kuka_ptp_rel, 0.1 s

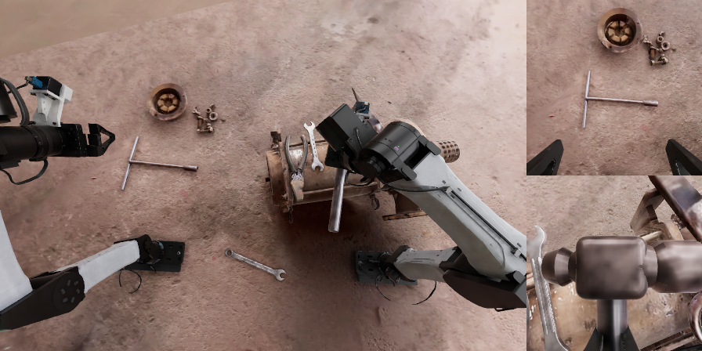R joints 44 97 100 -81 21 52, 287 -183 234, 39 -11 -91, -18 -98 4, 14. L joints 13 76 98 -83 6 11, 277 427 313, 48 0 -88, 0 -100 0, 95. Camera 82 3 774, 25 3 -97, 5 -100 -2

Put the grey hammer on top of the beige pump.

R: PTP_REL {A1 0.07, A2 0.00, A3 -0.42, A4 0.72, A5 0.59, A6 0.05}
R: GRIP(0.0)
